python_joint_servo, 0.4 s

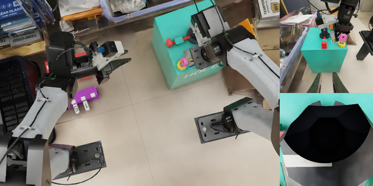R joints 11 72 38 -47 1 3, 210 -211 230, 16 2 -99, 14 -99 1, 29. L joints -19 80 30 10 58 36, 239 17 313, 11 -94 -34, -99 -11 -2, 21. Camera -8 36 1157, 16 -4 -99, -23 -97 0
right.servo_j([0.195, 1.249, 0.662, -0.818, 0.013, 0.056])
right.gripper.move(0.029)
left.servo_j([-0.330, 1.389, 0.525, 0.171, 1.020, 0.632])
left.gripper.move(0.021)

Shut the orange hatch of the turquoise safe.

right.servo_j([0.185, 1.189, 0.826, -1.009, 0.004, 0.047])
right.gripper.move(0.030)
left.servo_j([-0.395, 1.425, 0.396, 0.387, 0.959, 0.542])
